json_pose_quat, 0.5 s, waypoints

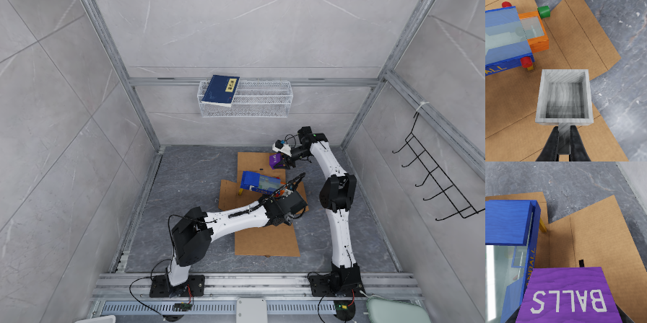R 505 -107 139, 5 79 -61, 100 -9 -3, 58. L 252 -111 133, 49 -30 -82, -50 -87 2, 10. Camera -114 64 889, 64 -1 -77, 0 -100 1
{"right": {"position": [0.505, -0.107, 0.139], "rotation": [0.306, -0.667, -0.602, -0.316], "gripper": 0.058}, "left": {"position": [0.252, -0.111, 0.133], "rotation": [0.088, 0.921, -0.244, 0.291], "gripper": 0.010}}

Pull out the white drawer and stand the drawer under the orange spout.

{"right": {"position": [0.518, -0.125, 0.104], "rotation": [0.291, -0.671, -0.608, -0.308], "gripper": 0.047}, "left": {"position": [0.266, -0.111, 0.091], "rotation": [0.069, 0.920, -0.226, 0.312], "gripper": 0.000}}
